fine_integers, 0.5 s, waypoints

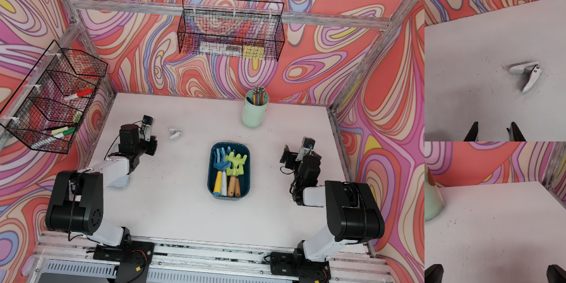R 415 -325 94, 94 -12 -31, -14 -99 -2, 96. L 422 284 97, 80 -12 -58, -23 -96 -13, 29. Camera -95 9 901, 54 2 -84, 7 -100 2
41544,-32503,9419,24790,-1875,18111,9620,42235,28397,9656,-27614,4174,-14290,2928

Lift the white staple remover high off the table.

41544,-32503,9419,24789,-1875,18111,9620,45047,25201,7394,-29359,9906,-9214,2771
